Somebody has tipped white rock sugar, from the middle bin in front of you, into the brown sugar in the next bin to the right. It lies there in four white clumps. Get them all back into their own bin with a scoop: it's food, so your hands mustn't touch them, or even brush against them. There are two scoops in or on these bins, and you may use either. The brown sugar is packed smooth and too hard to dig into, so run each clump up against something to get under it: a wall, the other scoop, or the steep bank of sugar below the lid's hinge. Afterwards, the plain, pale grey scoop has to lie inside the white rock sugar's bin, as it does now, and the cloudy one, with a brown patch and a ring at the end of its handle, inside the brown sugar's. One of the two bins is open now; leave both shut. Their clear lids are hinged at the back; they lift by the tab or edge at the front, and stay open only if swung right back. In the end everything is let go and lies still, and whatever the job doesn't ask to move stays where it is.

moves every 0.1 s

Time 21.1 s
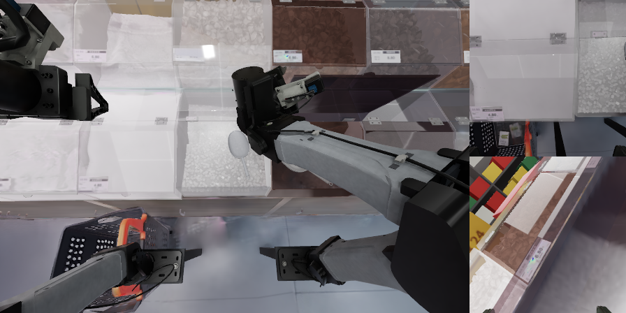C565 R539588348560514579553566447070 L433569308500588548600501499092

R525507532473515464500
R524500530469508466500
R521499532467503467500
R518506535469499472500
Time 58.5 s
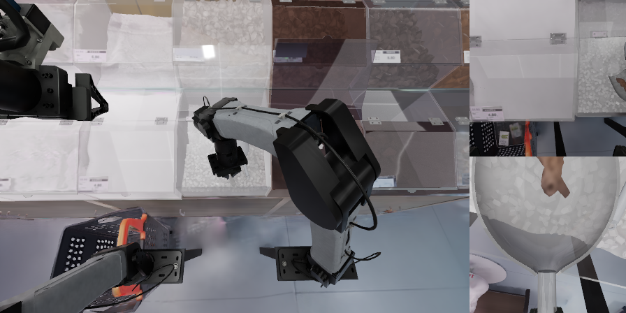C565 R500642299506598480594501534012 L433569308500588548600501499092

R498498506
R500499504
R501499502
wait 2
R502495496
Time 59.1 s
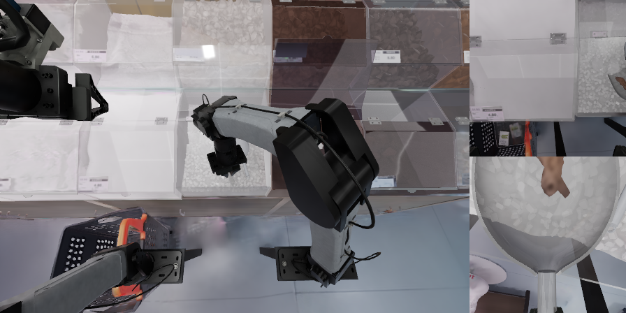C565 R500642300505598481594502534012 L433569308500588548600501499092

R503489491501500499490
R506480487504501500490
R508471486507502502490
R515462482515504505490
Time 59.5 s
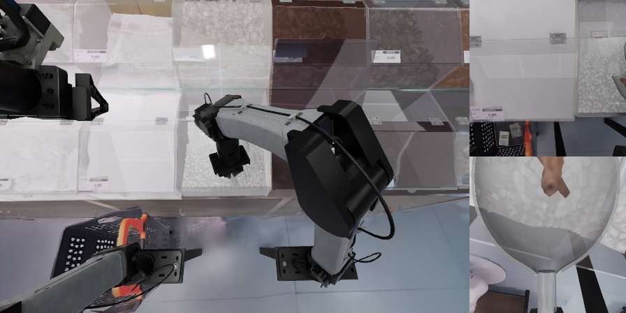C565 R502637298505598483594501534012 L433569308500588548600501499092

R519459479520506506490
R538461478521508505490
R553464482519509504490
R569473488515508503490
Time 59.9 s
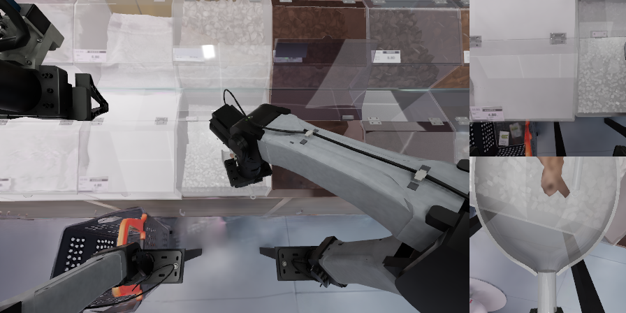C565 R514624290498600503596501528012 L433569308500588548600501499092

R575480496512507502490
R578490499507506501490
R577497499504503501490
R573506499501504504490
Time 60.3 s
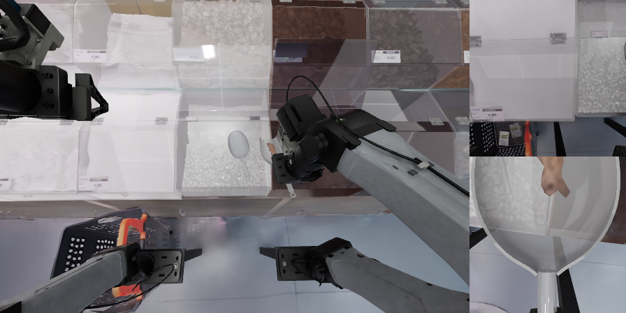C565 R541619293497599513599502512012 L433569308500588548600501499092

R566511498499504509490
R560517498498504514490
R556521500499503517490
R552530501499501519490
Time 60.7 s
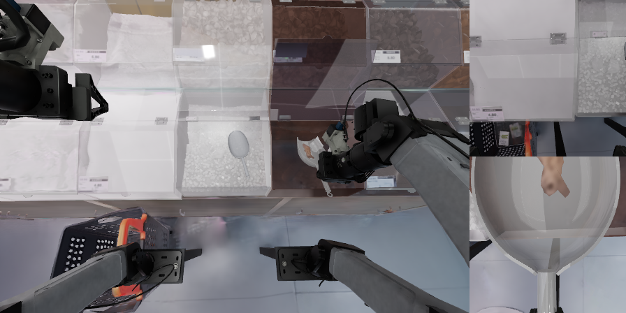C565 R567624293489599512599512494012 L433569308500588548600501499092

R550536500500500521490
R539541499502498520490
R530541501504497517490
R518536503505497514490
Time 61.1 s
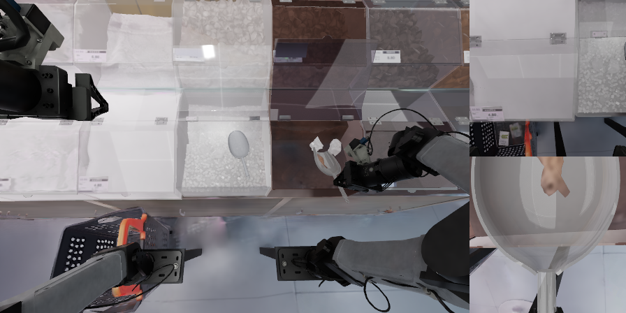C565 R583637292473596509595528487012 L433569308500588548600501499092

R512532503505498513490
R505522504505499510490
R502515504504500508490
R499505506505500505490
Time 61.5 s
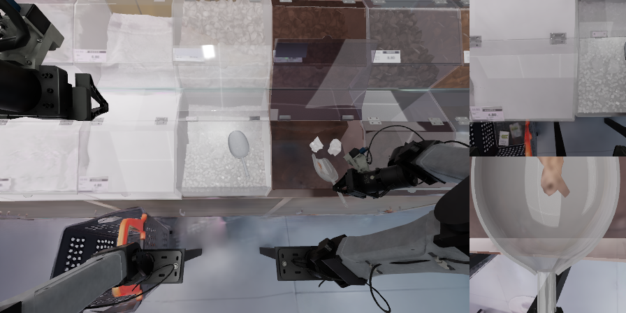C565 R587647291463592508591538486012 L433569308500588548600501499092

R498501507505500503490
R497498507505500502490
R497498507504500502490
R497498506504500502490
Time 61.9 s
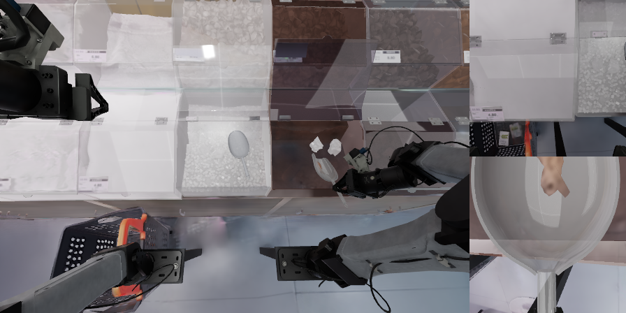C565 R587648291462592510591539487012 L433569308500588548600501499092

R497498506504500502490
R498498505503500501490
R498499503
R499499501
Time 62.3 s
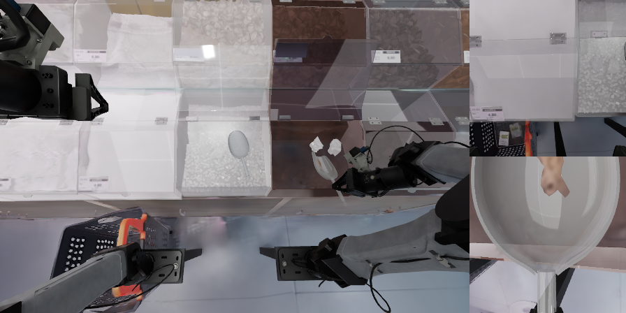C565 R587647292461591512591541488012 L433569308500588548600501499092

hold
hold
hold
R500506502
R501512504501500499490
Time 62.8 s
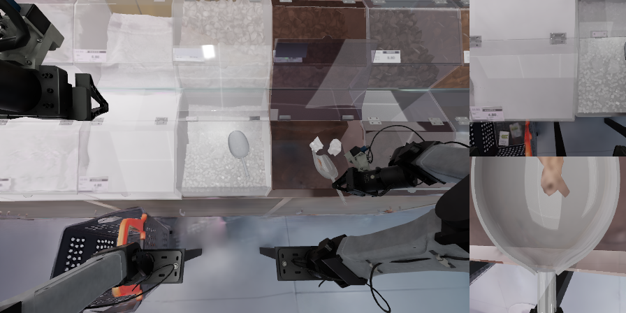C565 R588648294462592514591539488012 L433569308500588548600501499092

R500516505
R496518503
R493516505497500502490
R493513509497500501490
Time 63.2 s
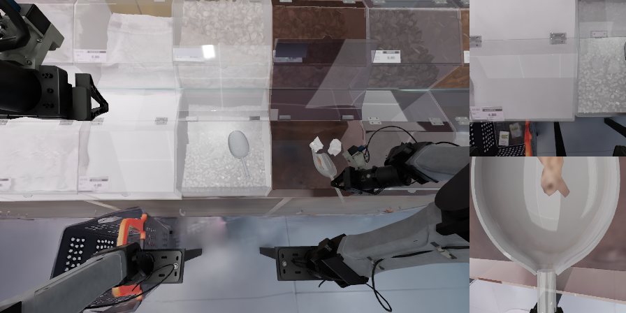C565 R589652296463592515592538490012 L433569308500588548600501499092

R494510513499500500490
R497508516500501498490
R499506518502500493490
R500506517503499490490
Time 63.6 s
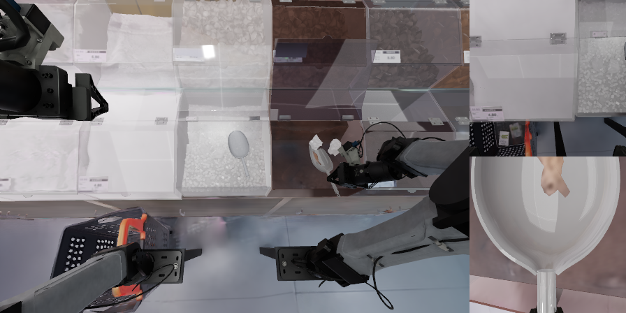C565 R589654303468593518594534494012 L433569308500588548600501499092

R500505513502498485490
R500505507501497480490
R499502505501498479490
R502499506501499479490
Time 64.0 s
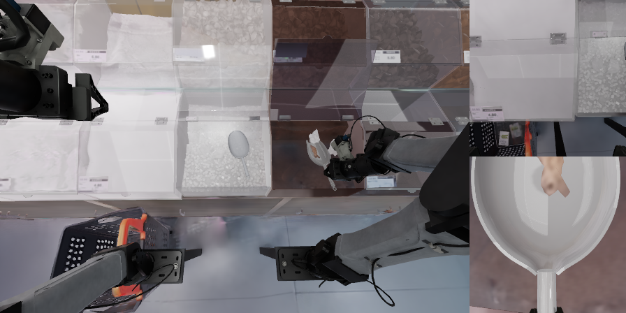C565 R588656308484596522599516502012 L433569308500588548600501499092

R504498508501500481490
R505496511501501483490
R505495511502501486490
R505494509501502488490
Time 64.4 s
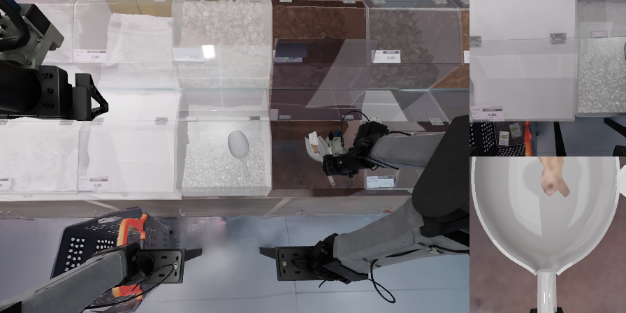C565 R588656313498597524600501506012 L433569308500588548600501499092

R505495504500503491490
R505495501500503494490
R504495501501503495490
R504495502501503496490
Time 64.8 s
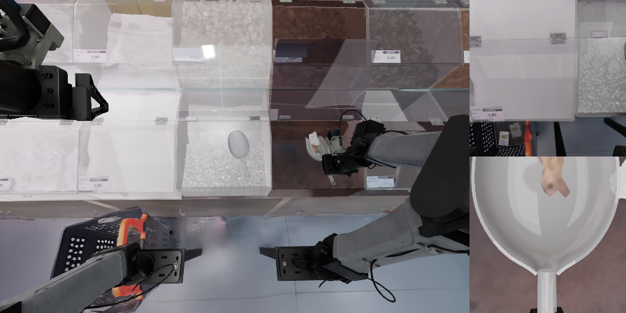C565 R589656313501597523600497506012 L433569308500588548600501499092

R503495501501503496490
R503495501501503497490
R503495501501502497490
R502497500
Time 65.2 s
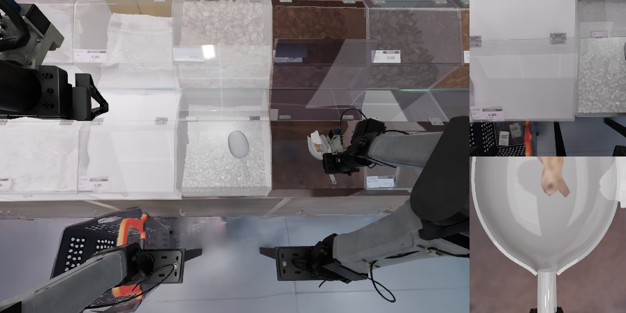C565 R590655314505597524600494504012 L433569308500588548600501499092

hold
hold
hold
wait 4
R500502503506500503490
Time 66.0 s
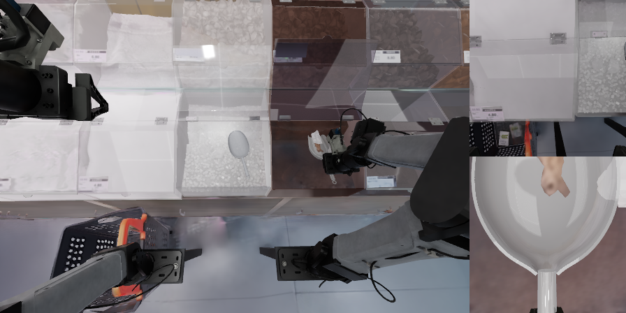C565 R590655314506597524600493503012 L433569308500588548600501499092

R501503506513500506490
R500502506518499507490
R499498507521498506490
R496491502520497505490
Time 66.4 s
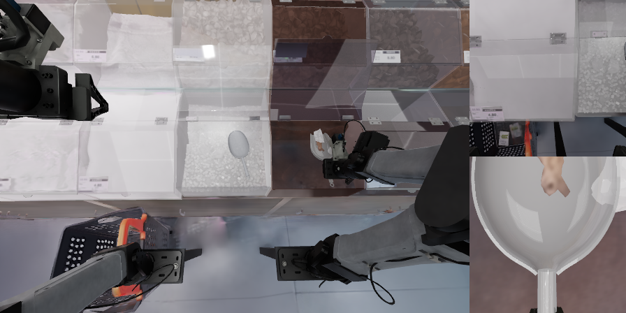C565 R591657314505591541600495500012 L433569308500588548600501499092

R493488496518496505490
R487484481514494506490
R481483469511493507490
R471475467509487506490
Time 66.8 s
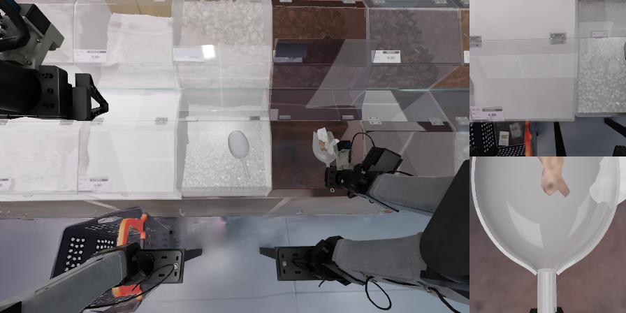C565 R587652306501584554600498501012 L433569308500588548600501499092

R463470470507481506490
R452467477505478504490
R445466483504478502490
R437469490503478500490
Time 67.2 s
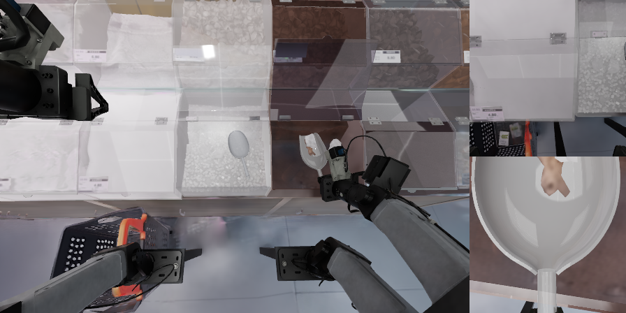C565 R571640298488582556598500521012 L433569308500588548600501499092

R433473494502480500490
R433482495500483500490
R435487496499485500490
R436496496497486499490
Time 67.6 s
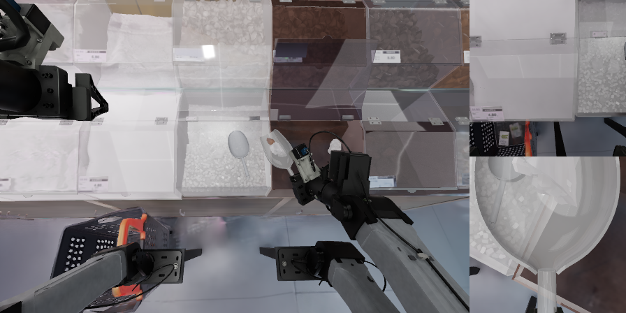C565 R546634296473581552587497550012 L433569308500588548600501499092

R436502497496486499490
R437510499495486497490
R437515500494486495490
R446525500489488490490
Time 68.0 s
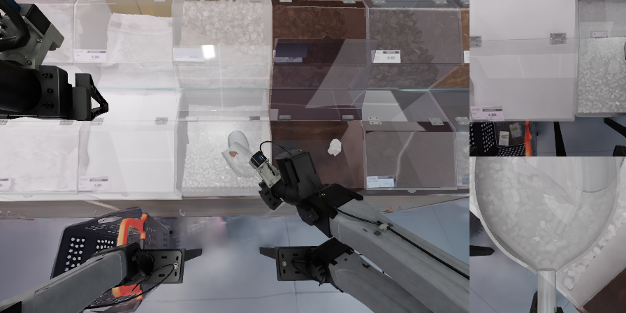C565 R523640292465586538572499569012 L433569308500588548600501499092

R454531500486490486490
R466525504481495479490
R474517506479498474490
R477500515480500474490
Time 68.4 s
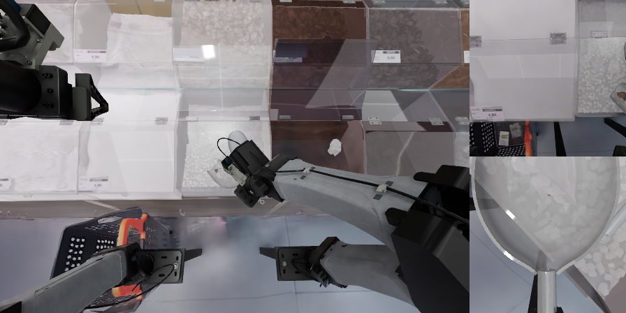C565 R513648290487599511565501576012 L433569308500588548600501499092

R478491519482501475490
R477486522484501479490
R475485525487500482490
R479489523493500489490
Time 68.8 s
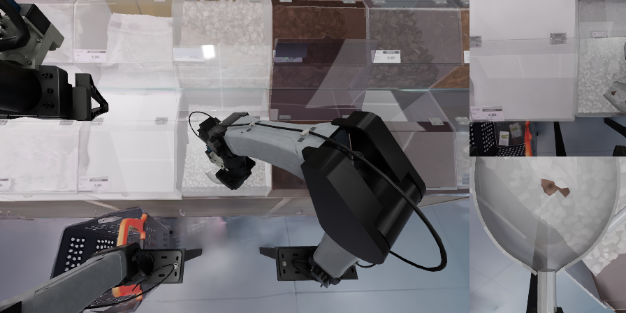C565 R506642295510599490565501576012 L433569308500588548600501499092

R483493519497500494490
R492498510498500496490
R496503507499500497490
R499506503499500497490
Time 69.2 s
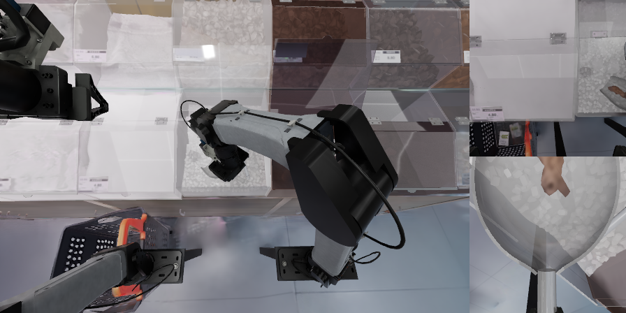C565 R503639299512599489565500576012 L433569308500588548600501499092

R500507502498500497490
R500507502498500497490
R500507502498500497490
R500505502
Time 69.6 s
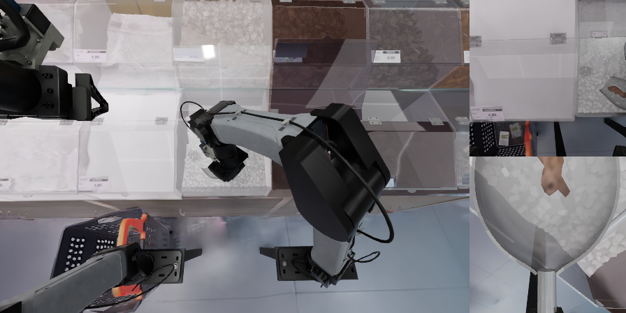C565 R503641299514598488565500576012 L433569308500588548600501499092

R500502502
hold
hold
hold
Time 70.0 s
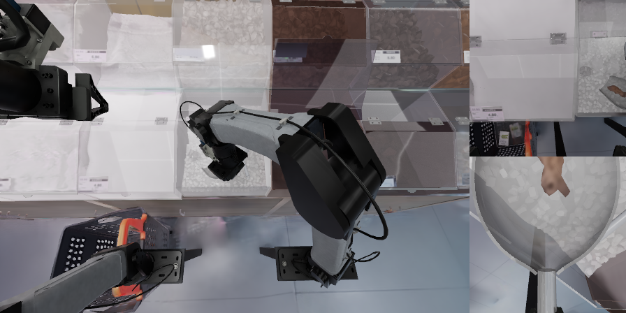C565 R503641299514598488565500576012 L433569308500588548600501499092

hold
R503493497
R505486495
R508475495502502503490
R510465496506504506490
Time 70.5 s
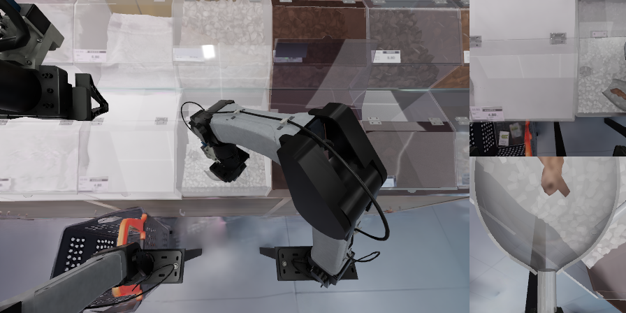C565 R505638297516598486566500575012 L433569308500588548600501499092

R520457493511510511490
R532456486514514514490
R550464484513521513490
R561471483512525511490
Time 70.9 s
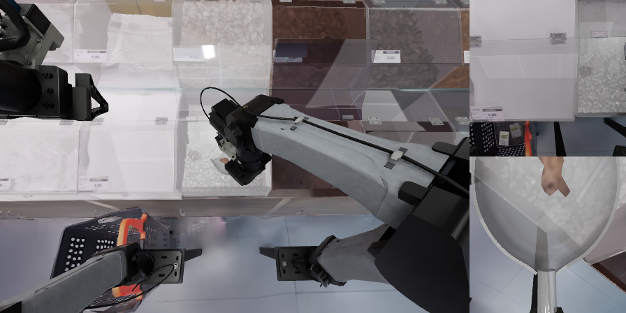C565 R516624293503600499576498565012 L433569308500588548600501499092

R568480484509525508490
R569487486508524506490
R571493490505521504490
R573498491503518502490
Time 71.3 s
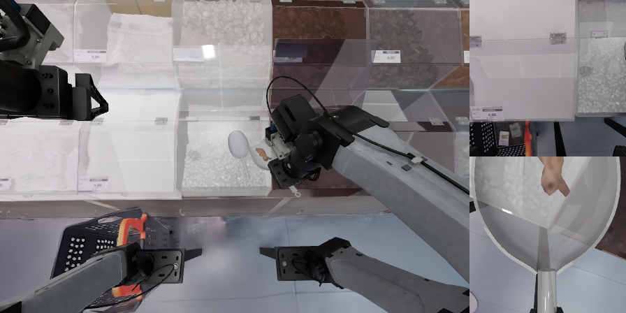C565 R540618291498600510592498538012 L433569308500588548600501499092

R573504493503513498490
R573508493503509495490
R575513494502505490490
R576515497502503487490
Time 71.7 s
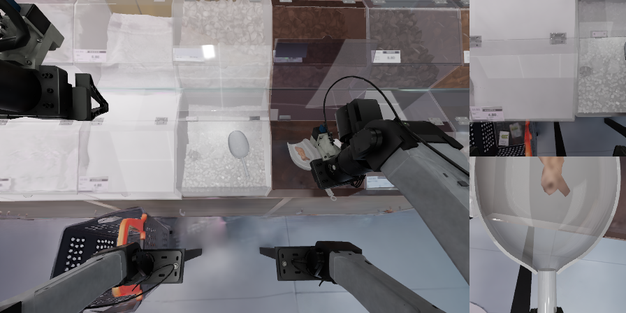C565 R565620290506599512598492519012 L433569308500588548600501499092

R577519498502500484490
R577523496501499482490
R573530493497497482490
R567535490495496483490
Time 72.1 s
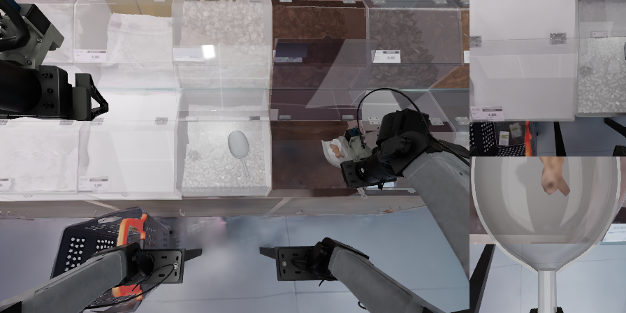C565 R592626294525595518596473510012 L433569308500588548600501499092

R552541488494495486490
R540544486493495489490
R526544484492495493490
R519542483493496494490
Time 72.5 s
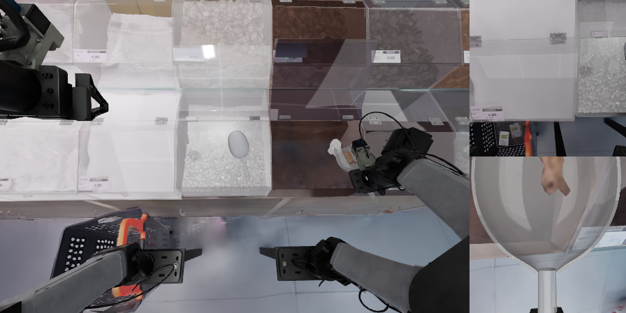C565 R606639293537591517591461512012 L433569308500588548600501499092

R510534482493496497490
R504527481493497499490
R501517485495498500490
R499510489497498500490
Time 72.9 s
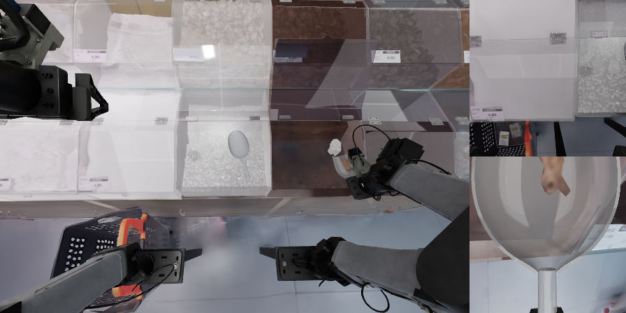C565 R609645291538591514590460516012 L433569308500588548600501499092

R498506490
R498506491
R498506491
R498505491
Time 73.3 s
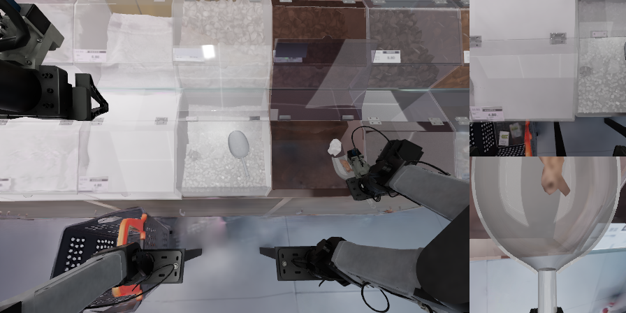C565 R608646290538592513590460517012 L433569308500588548600501499092

R498504493
R500501497
hold
hold
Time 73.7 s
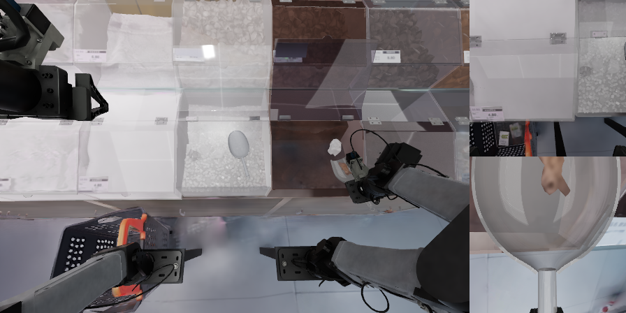C565 R608647288537592512590461518012 L433569308500588548600501499092

hold
R500498501
R500498501
R500498501
hold
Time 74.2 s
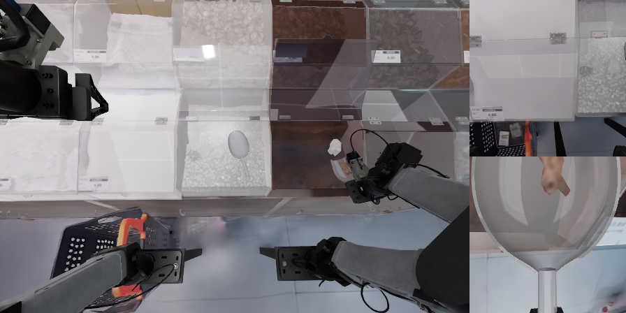C565 R608647288538592513590460518012 L433569308500588548600501499092

hold
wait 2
R502505503501501500490
R505511505502501501490
R504516506
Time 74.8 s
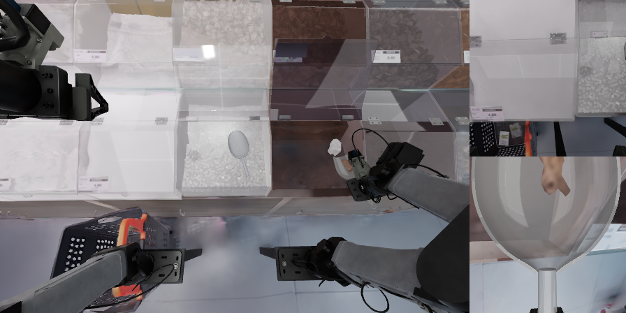C565 R610647290540590516589458516012 L433569308500588548600501499092

R500522504498501504490
R496520506498501504490
R496517510498501504490
R497511515500501503490
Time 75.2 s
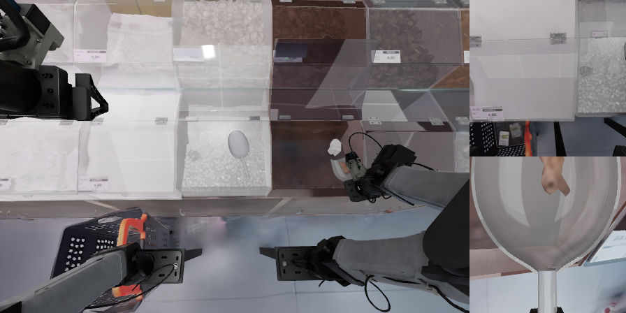C565 R610652291538591513590460515012 L433569308500588548600501499092

R497506520501501503490
R496506522500500504490
R497505523500501504490
R496506523501501506490
